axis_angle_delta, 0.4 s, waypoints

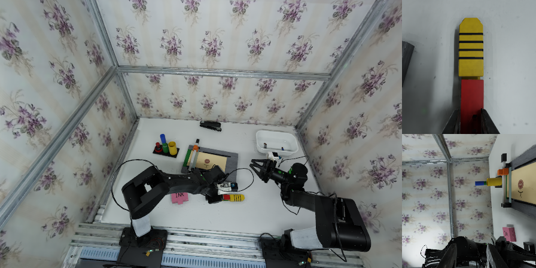R 307 -164 191, 45 89 -3, -6 0 -100, 32. L 202 -31 36, 6 -51 -86, -99 -11 0, 24. Camera -127 58 889, 65 4 -76, 7 -100 1

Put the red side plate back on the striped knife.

right gripper: 3.2
left position: 0.3 -0.3 -0.4; rotation: 0.71 0.65 -0.27 0.8; gripper: 2.1
